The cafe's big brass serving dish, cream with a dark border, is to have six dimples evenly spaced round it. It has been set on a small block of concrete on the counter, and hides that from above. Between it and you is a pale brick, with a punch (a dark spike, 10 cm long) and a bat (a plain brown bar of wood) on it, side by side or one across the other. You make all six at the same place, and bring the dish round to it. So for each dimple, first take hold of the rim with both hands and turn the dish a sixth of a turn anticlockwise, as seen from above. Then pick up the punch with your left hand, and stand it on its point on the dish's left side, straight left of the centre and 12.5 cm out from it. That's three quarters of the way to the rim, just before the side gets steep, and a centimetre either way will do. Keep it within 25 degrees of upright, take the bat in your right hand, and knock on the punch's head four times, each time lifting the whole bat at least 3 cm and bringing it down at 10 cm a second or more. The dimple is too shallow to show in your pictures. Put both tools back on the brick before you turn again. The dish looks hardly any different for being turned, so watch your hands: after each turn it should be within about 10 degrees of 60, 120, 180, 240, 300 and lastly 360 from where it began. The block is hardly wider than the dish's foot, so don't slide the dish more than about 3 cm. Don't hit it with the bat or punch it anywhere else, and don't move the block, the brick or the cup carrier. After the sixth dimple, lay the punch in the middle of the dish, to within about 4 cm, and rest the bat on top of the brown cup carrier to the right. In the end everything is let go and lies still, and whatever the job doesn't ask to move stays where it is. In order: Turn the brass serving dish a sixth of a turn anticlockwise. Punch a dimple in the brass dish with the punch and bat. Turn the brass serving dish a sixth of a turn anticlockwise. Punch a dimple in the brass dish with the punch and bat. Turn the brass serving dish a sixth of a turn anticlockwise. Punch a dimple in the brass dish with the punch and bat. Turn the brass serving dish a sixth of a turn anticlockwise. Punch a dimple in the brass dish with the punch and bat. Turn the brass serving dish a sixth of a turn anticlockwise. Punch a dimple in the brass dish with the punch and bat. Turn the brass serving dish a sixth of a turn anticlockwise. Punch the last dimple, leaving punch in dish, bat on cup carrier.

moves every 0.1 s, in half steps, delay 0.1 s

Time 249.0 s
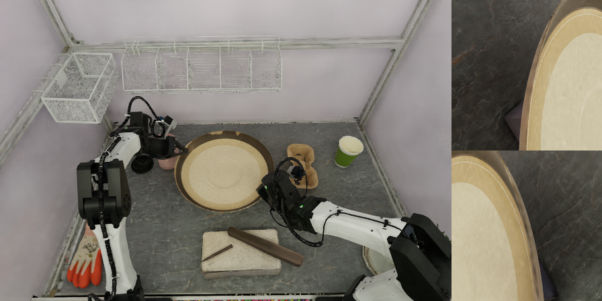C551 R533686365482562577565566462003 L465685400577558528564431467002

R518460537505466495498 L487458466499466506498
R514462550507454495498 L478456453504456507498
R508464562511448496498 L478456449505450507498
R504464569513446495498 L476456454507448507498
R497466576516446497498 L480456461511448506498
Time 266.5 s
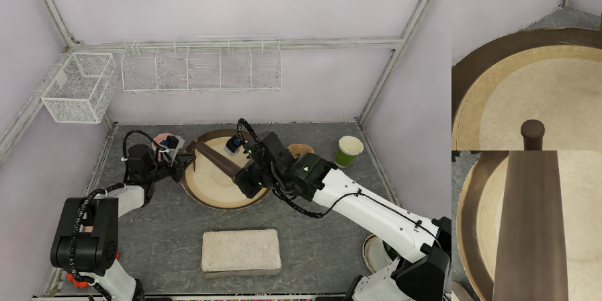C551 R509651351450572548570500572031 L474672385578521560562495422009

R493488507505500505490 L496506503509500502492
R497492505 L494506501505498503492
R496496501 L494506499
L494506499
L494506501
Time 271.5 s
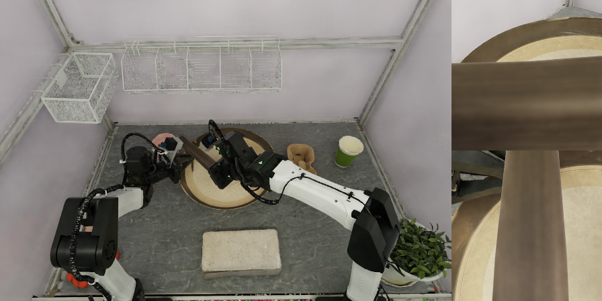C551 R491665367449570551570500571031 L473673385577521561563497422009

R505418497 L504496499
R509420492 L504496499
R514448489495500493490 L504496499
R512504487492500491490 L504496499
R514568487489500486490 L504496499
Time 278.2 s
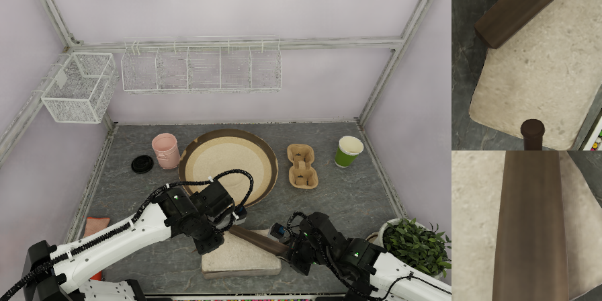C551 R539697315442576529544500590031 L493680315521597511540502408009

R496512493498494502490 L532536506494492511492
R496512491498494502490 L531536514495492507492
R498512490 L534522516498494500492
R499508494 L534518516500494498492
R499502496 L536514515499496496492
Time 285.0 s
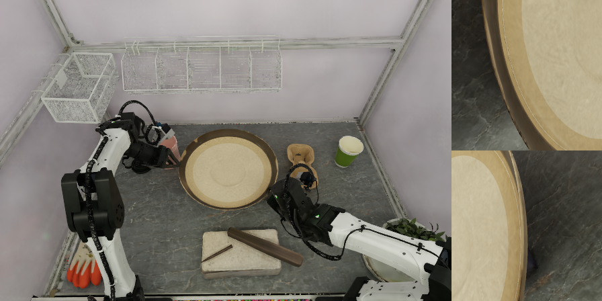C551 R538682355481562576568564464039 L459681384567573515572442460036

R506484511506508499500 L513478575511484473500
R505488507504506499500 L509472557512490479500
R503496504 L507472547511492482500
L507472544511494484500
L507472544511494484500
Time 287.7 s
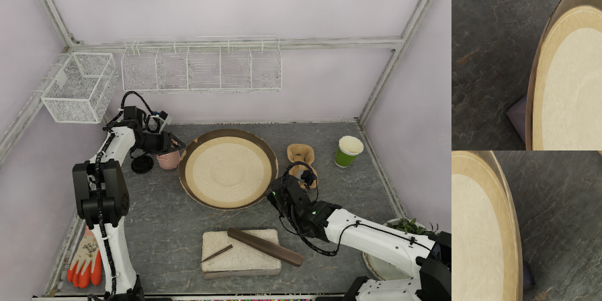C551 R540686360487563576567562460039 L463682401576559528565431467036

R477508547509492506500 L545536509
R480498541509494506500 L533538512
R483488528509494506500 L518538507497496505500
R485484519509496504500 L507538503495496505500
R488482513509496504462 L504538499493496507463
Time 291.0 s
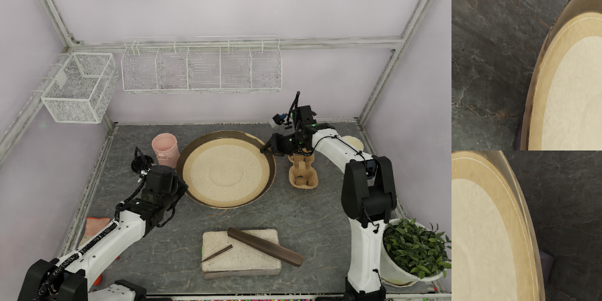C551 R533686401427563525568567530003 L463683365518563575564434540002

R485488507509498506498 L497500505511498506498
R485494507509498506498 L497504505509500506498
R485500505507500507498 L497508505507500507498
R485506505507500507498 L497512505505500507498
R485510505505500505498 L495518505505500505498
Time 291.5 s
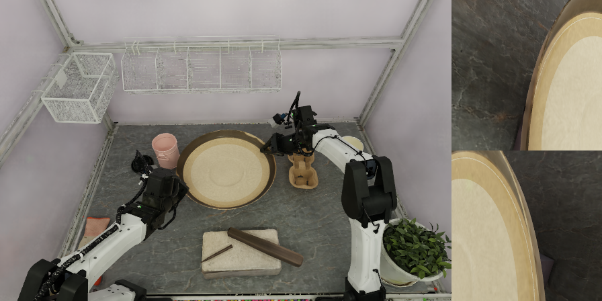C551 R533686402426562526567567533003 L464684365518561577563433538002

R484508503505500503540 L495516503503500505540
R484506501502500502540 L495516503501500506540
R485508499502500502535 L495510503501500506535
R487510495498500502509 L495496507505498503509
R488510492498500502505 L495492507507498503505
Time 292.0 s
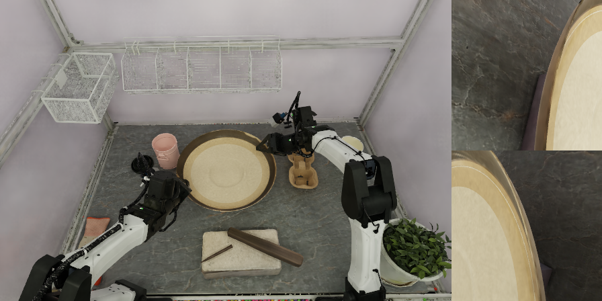C551 R532686403426561529567566534050 L464687365518562576564434539049

R488510490 L495492507507498503500
R490506490 L495494507505498503500
R493498495 L495496505
R498494498 L495498503
R500494500 L495498503
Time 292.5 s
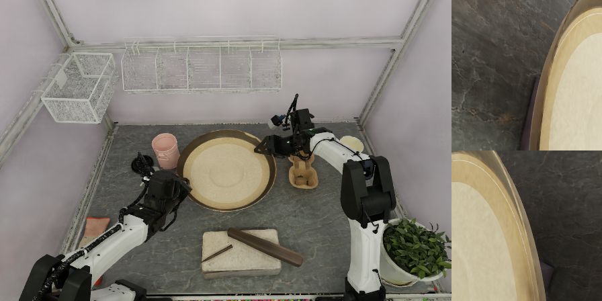C551 R531688402426561528567567533050 L464686365518561577565434537049

R500496498 L496498501
R500494498
R500494498
R500494498
R500494498
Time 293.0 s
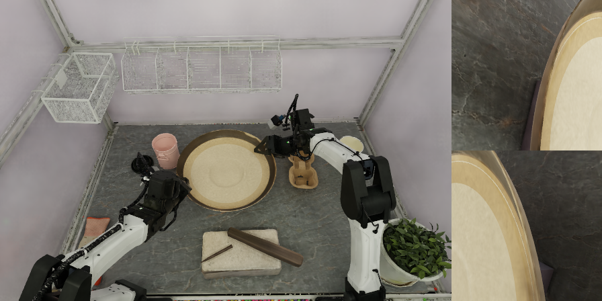C551 R531688402425560528566567533050 L463686365517561578565434537049

R500494498
R500494498
R500494498
R500494498
R500494498
R500494498
R500494498
R500496498
R500496500
R500496500
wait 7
R523488493 L498480482
R546474487 L496464462
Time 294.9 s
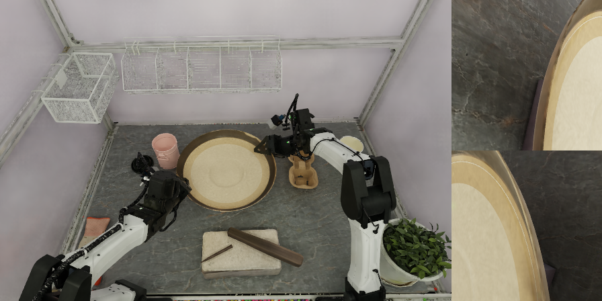C551 R531688402425560528566567533050 L463686365516561577565434538049

R565466479504498499500 L498452447501506504500
R576464474508496498500 L503456442500514508500
R574476463511492496507 L507476445495524517500
R564486451515486493507 L514488448493536524500
R555494440519484492500 L525494450491544528500
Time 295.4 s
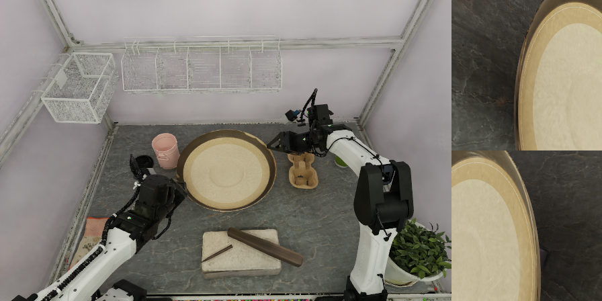C551 R544679397425559531566565538056 L463677356521560577571436530049

R551494437521484492500 L533494451492550530500
R544494432523482491500 L539494449492552530478
R542494433525484493500 L539496449494554530478
R530500427525484493500 L539498449494554530487
R522506424525484493500 L539500449494554530500
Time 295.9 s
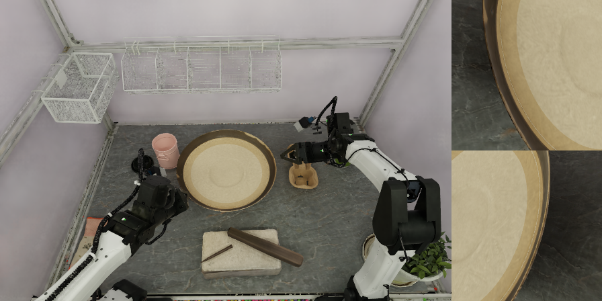C551 R552675385425558533565557550056 L468675348530567568585449512028

R508508429527484493500 L539502451496554529500
R501510433529484492500 L539502451496552529500
R493512436529486492500 L537506452494552530500
R487514437529486492500 L538506454494552530500
R482516440529486492500 L536510454494552530500
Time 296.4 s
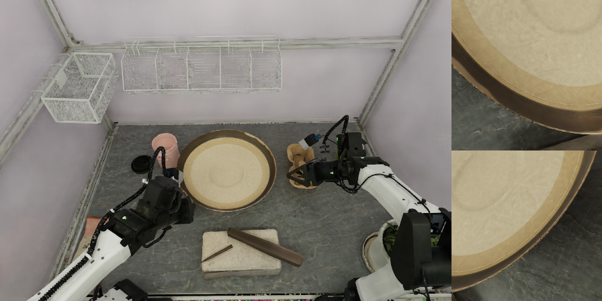C551 R553675366425556535563545564056 L476674339538574555592467482028

R476518440529486492500 L535514452494550530500
R476518442529486492500 L535514452494550530500
R478520443529488490500 L535514452494550530500
R481520447529490490500 L532514455494550530500
R481522447528492488500 L530516455494550530500
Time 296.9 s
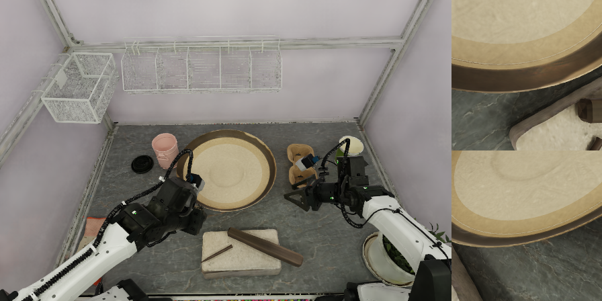C551 R548676350422551536556532577056 L484675331539582541587482454028

R483522446528494488500 L530518455494550532500
R484522448528494488500 L529520453494550532500
R486522450526496487500 L527520454494548532500
R484524450526496487500 L524520454494548532500
R486524450524498487500 L522520457494546532500
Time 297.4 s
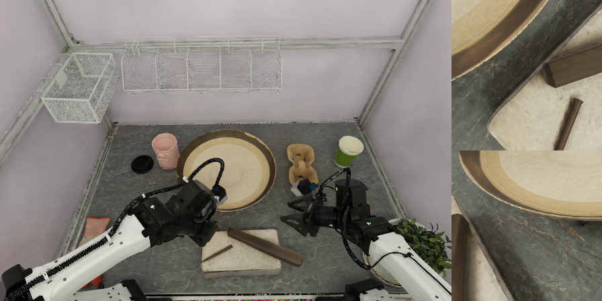C551 R543678335420548537550518585056 L491677324537589528572492431028

R486526450524498487500 L522520457494546532500
R489524455522500487500 L518520460494544532500
R491526465518504488500 L515518464495540527500
R495526476512508489500 L508516470497532525500
R503528495502512489500 L500514478498522519500
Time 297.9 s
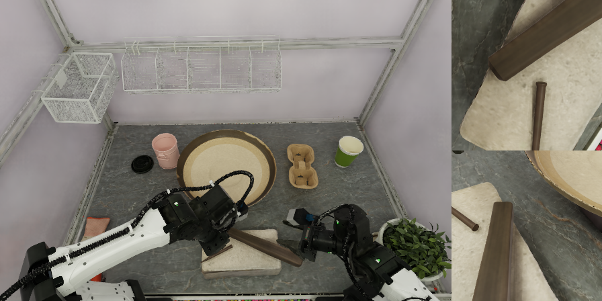C551 R538678320417542538540497591056 L497679316528595516549500413028

R506528501500514490500 L495512487497512515500
R507526503498512490500 L491510494498506511500
R503526495500510492500 L493508495498502509500
R502526498500510492500 L493508495497502507500
R502524500500510492500 L493508495497502507500
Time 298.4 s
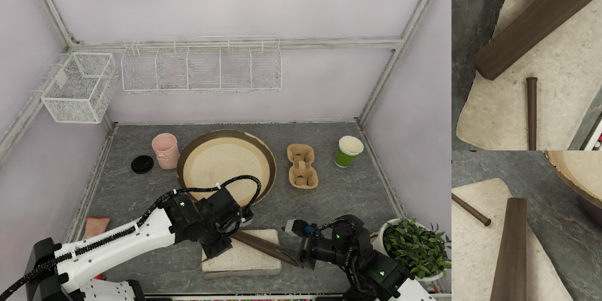C551 R537679316418542539540492592056 L497680315526595515544502410028

R504522501498510492500 L495508495497502507500
R505520503498512492500 L497506496
R503522504498510492500
R504522507498512492500
R507520515496512493500
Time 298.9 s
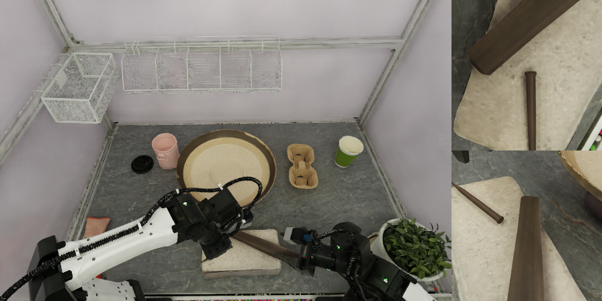C551 R536680313418542539538489592056 L497681315523596514543502410028

R507516517497512495500
R507516517497512495500
R505514517497510495500
R505514517497512496500
R505514513497508496500
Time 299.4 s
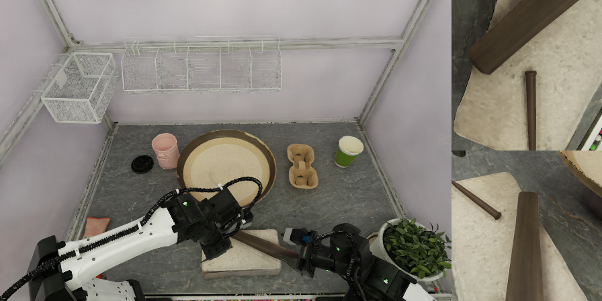C551 R537681314420543541540489591056 L497681315523596514543502410028

R502510510498506498500
R500500508
R497494505
R496492503
R496490503
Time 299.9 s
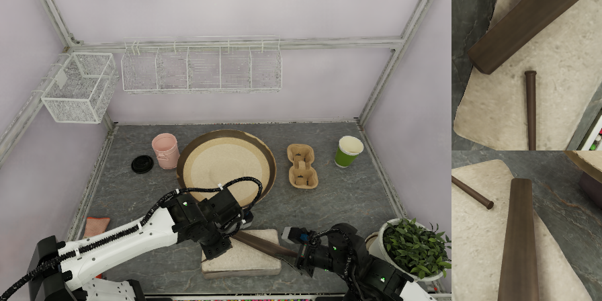C551 R537683315422546542543490590056 L497681315523596514543502410028

R498492502
R498496500
hold
hold
hold
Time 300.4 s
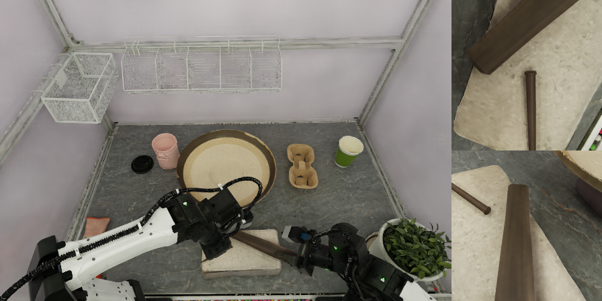C551 R537682315421544543543490590056 L497681315523596514543502410028

hold
R499522496492498491500 L501524504493498507500
R499544496484498483500 L503550505489496516500
R501564496477500478500 L501572506484496524500
R503570495474500475500 L499580504483494526500
R505560493477500478500 L496574503484494524500
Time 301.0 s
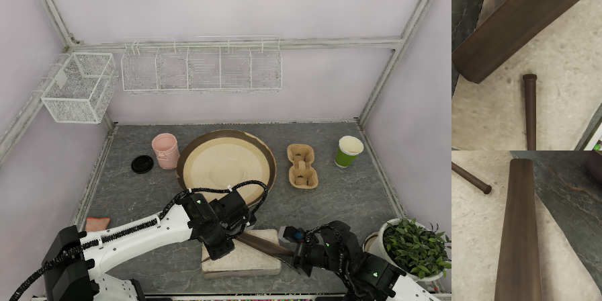C551 R537690315426556538542495590056 L497690315511599507543501410027

R507556493480500480500 L494570499486492523500
R505542493485502485500 L492556500487492519500
R505532495487502486500 L492544500491492514500
R503520495492502491500 L492524500494494509500
R504510497497500495500 L494512499497496505500
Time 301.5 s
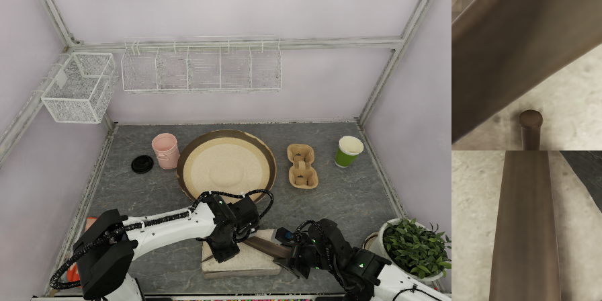C551 R538699314433567531542500591056 L497700315500600500544500410027

L494510499496496503500
L492510500496496503500
L492510500496496503500
L494510499496496503500
R502500500500500498460 L494510499498496502472
R502500500500500498460 L494510499498496502472
R502500500500500498462 L495510493496498503489
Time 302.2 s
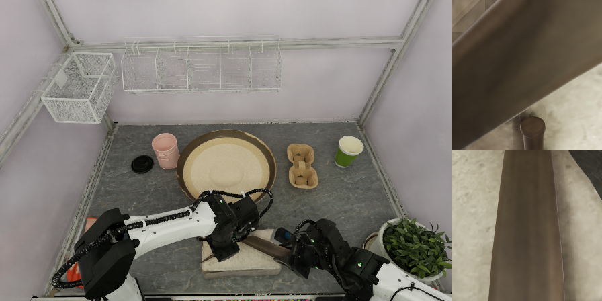C551 R538699314433568530542501591035 L497700316499600501545501411010

R502500502502502498470 L495508493496498503492
R502500502502502498470 L495510493496498503492
R502500502500502498470 L495508493496498503492
L495478493
L496448493
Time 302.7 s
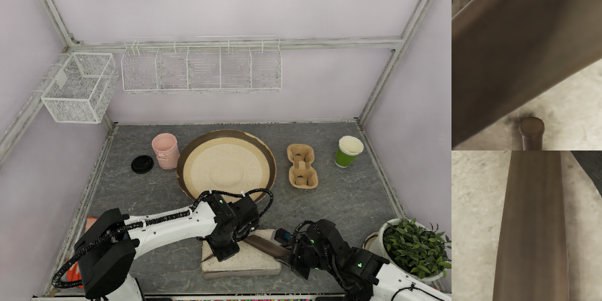C551 R538699314433568531542500591031 L497700316499600501546501411009

L496444493
L497424495504498491492
L491416494509498482492
L484400501515498473492
L488388513522496465492
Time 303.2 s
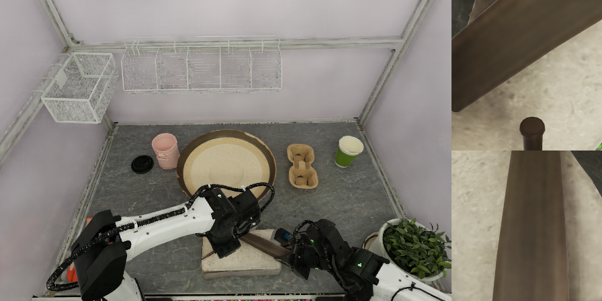C551 R538699314433568530542500591031 L497690316504600503547501412009

R500472500 L484396532523496463492
R500444500 L481406547523496463492
R498418500 L479420559525498462492
R492402502504498507490 L483426567527502460492
R490400500504500507490 L486432570529504460492
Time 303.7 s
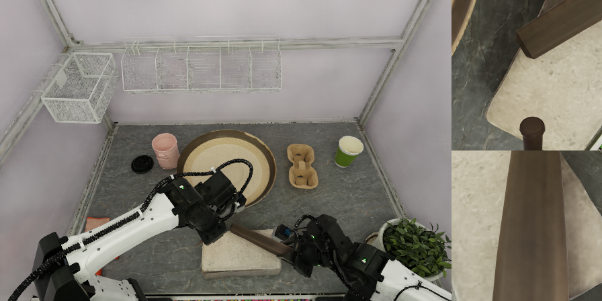C551 R539691314437571530543500590031 L492676325524596517554501416009

R493402497502502508490 L484440571531506459492
R492404500501504506490 L487442570531508459492
R488406502501508506490 L489438569535508458492
R478410513502510508490 L494430573536508456492
R470418524501512506490 L496428574538510456492
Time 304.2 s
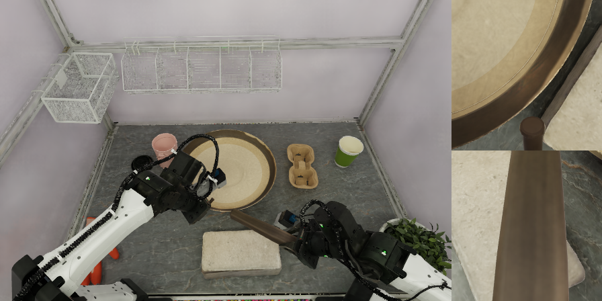C551 R538673315438570534547499588031 L485670340541587529559500419009

R459428541501514506490 L496424574538510456492
R451432551502514510490 L496422574540510455492
R444438558504514511490 L496422574542510455492
R439442561507514513490 L497422576542510455492
R435436564509514516490 L497426578544510456492
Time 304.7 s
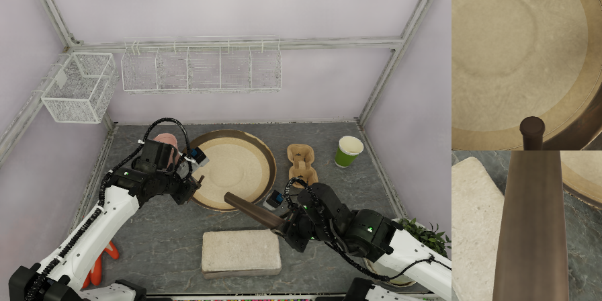C551 R532667324445575537556500583031 L480663354557570542562497422009

R428430569512514518490 L496432582544510456492
R427428572512514520490 L494442583545508458492
R425424572514514520490 L492446583545508458492
R425424572514514520490 L490446584547506458492
R424426570514514520490 L489446586547506458492
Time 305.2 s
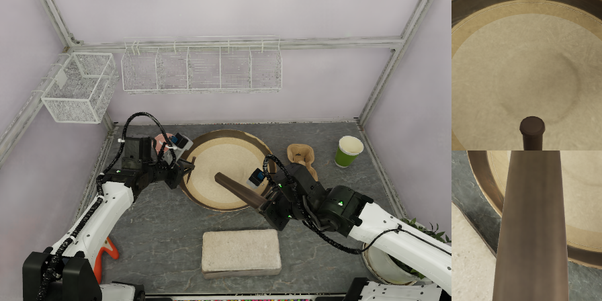C551 R522661336450576542564499577031 L474662371569549553564494423009

R424428570514514520490 L488454582549506458492
R426430570512514518490 L489458578549506460492
R427432566512510518490 L496474552543506471492
R434438558511506516490 L502478530539508482492
R449448541509502515490 L506474511537508491492
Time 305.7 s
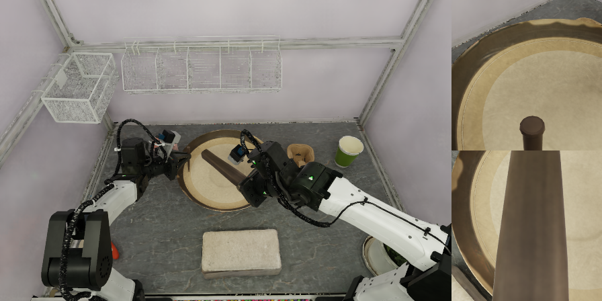C551 R510654349452573548570498572031 L471670384575530560565489425009

R466460525507502513490 L505474505534508495492
R480466512506500511490 L505480503528506496492
R487470507506500511490 L502482502524504497492
R487470507506500511490 L502482502522504498492
R485468507509500513490 L502480500520504498492
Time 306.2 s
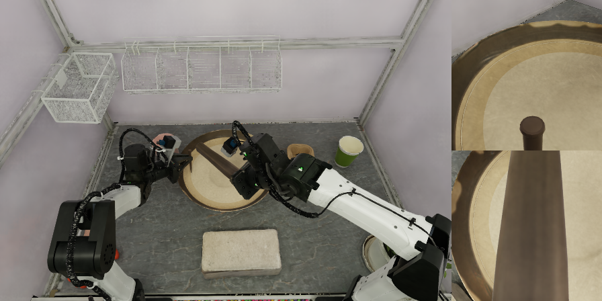C551 R508653351452574548570499571031 L471673384576524560563492423009

R483468507509500513490 L502484500518504500492
R485468507509500513490 L500488498515504501492
R485470507509498513490 L500494498512502500492
R487474505506498511490 L500500498510502500492
R490480502505498507490 L500500498510502500492
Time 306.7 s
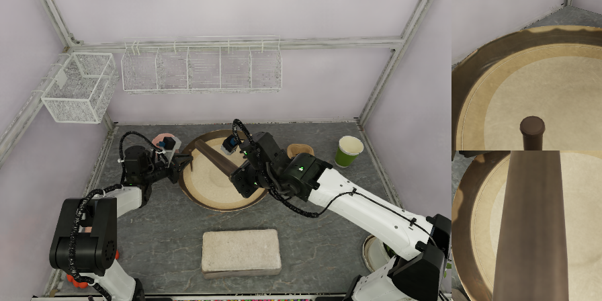C551 R507651352451571550571499571031 L472673385577521560562495422009

R496486499 L498498498506500501492
R497492496 L497498496
R499496496 L497500496
R501498496 L497500496
R501498496 L497500496
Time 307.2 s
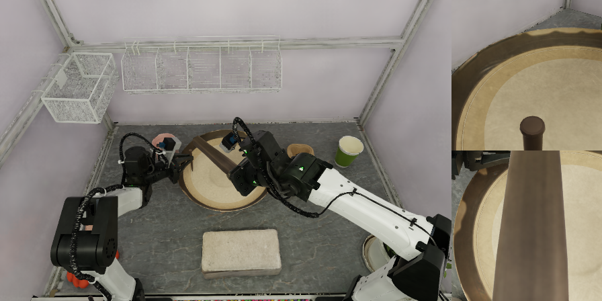C551 R506650352449569551570499571031 L472673385578519560562496421009

R504498497 L497500496
R504498497 L498500498
R504498497 L496500499
hold
hold
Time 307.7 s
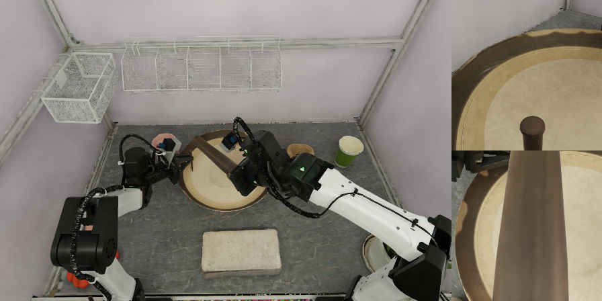C551 R506649352448569551570500571031 L472673385578519560562497421009

R502504500
R500506500
R502506500
R500506500
R500506500
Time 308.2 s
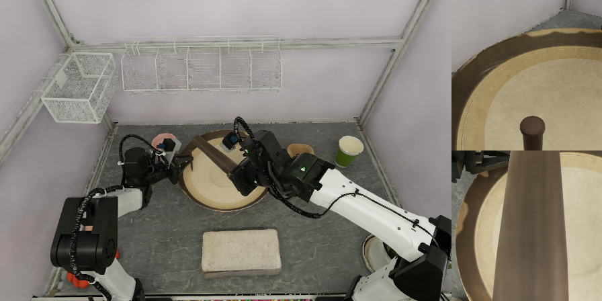C551 R506649352448568552570500571031 L472673384577519560562498421009

R500506500
R500506500
R500506500
R500506500
R500506500
R500504500
R500504500
R500504500
R500504500
R484504513
R469504527 L500502498
R453504542
R446504547
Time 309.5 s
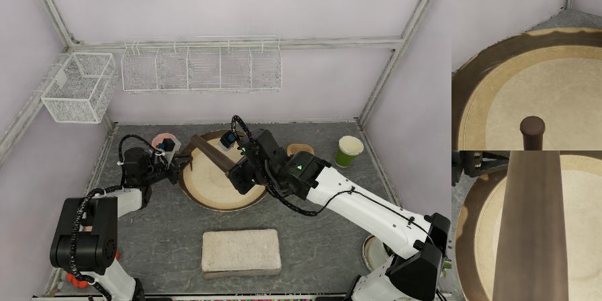C551 R502649355449569551570500571031 L472673384577519561562498422008

R448504547
R452500544
R454500544
R454502544
R469514531
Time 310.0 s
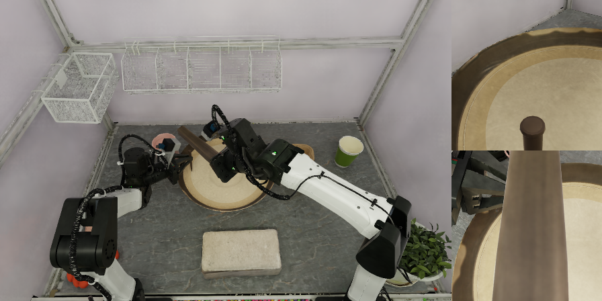C551 R491649364448568552570500571031 L472673384577519561562498422008

R487528517
R499556506
R501580506
R501594506
R500556508503500505490
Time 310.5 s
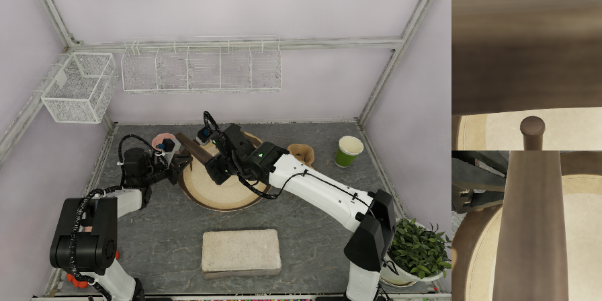C551 R490664365452573549570499571031 L471673384577519561562497422008

R496478511508500511490
R503438505503500505490 L502494502
R505410503 L502494502
R503388505 L502496502
R505442503
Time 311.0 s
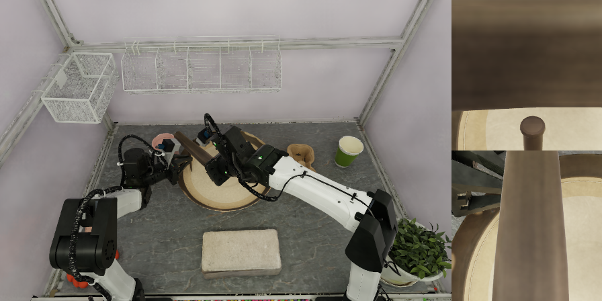C551 R489655366448568552570500571031 L471673384577519561562498422008

R508512498495500495490
R511590496489500488490
R510614498489500488490
R504604501
R498554509503500505490
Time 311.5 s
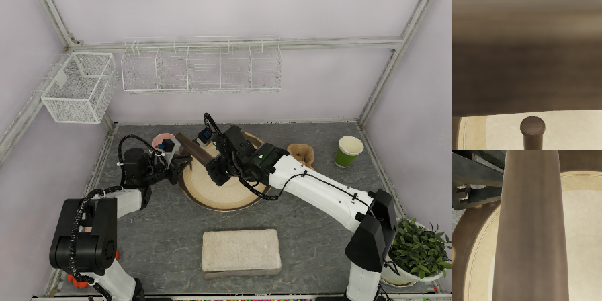C551 R491664364452573549570499571031 L471673384577519561562497422008

R493480514508500511490
R501444506
R505440503
R503420505
R507422503
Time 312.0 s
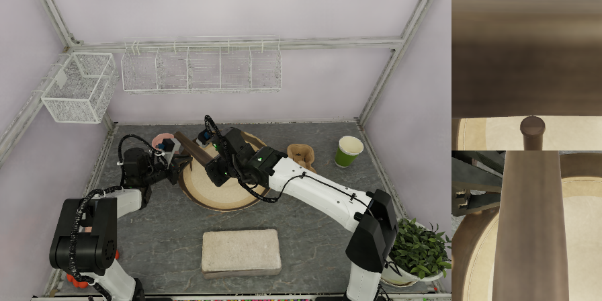C551 R489658366448568552570500571031 L471673384577519561562497422008

R508446500
R506496501495500495490
R508554498492500491490
R508596498490500490490
R506608501493500493490
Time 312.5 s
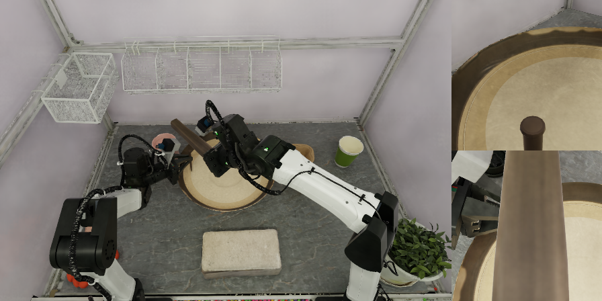C551 R489651366448567552570500571031 L471673384577519561562497422008

R501592506
R494546511506500509490
R496482511508500509490
R503444505 L500494498
R505438503 L500496498
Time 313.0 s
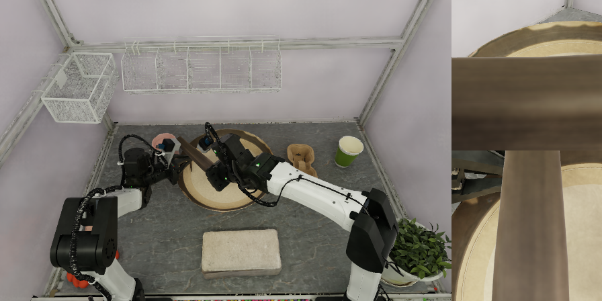C551 R489665365450570550570499571031 L471673384577519561562498422008

R505416505
R507416503
R508440500
R508498500495500495490
R508560498492500489490
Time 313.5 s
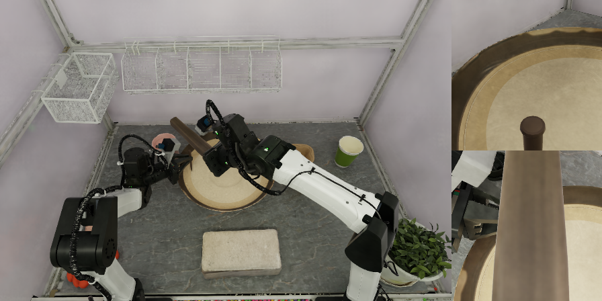C551 R488645366445564554570500571031 L472673384577519561562498422008

R510606498489500488490
R506608501495500493490
R500588508
R495544513508500509490
R496492511506500509490
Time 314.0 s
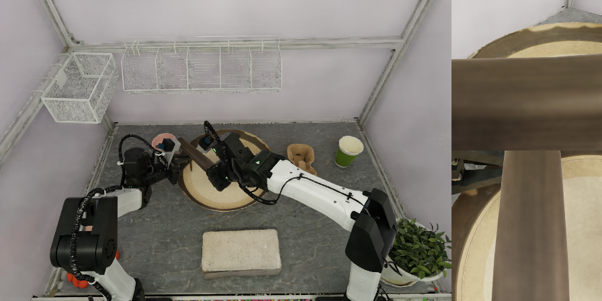C551 R490666365450570550570499571031 L471673384577520561562497422008

R503470505
R505458503
R505458503
R505460505
R507470503
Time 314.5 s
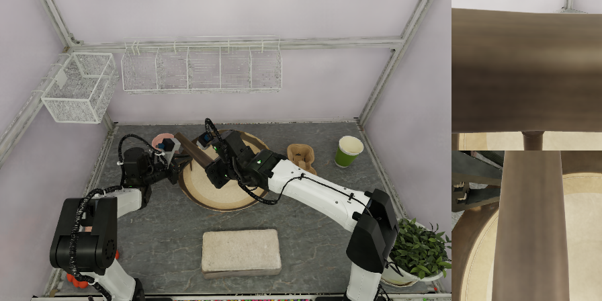C551 R489661366448569551570500571031 L471673384577519561562498422008

R508474500
R507476503
R505478503
R505480503
R503480505
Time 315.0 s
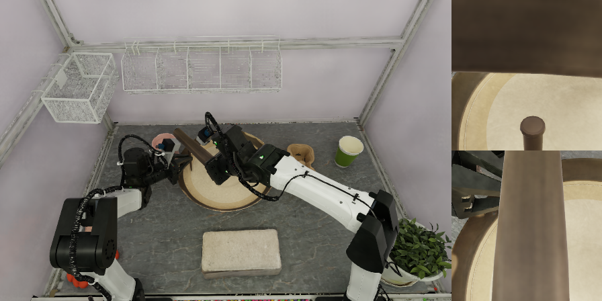C551 R489656365448568551570500571031 L471673384577519561562498422008

R503488505
R503496505
R503506505
R503510505
R501508506
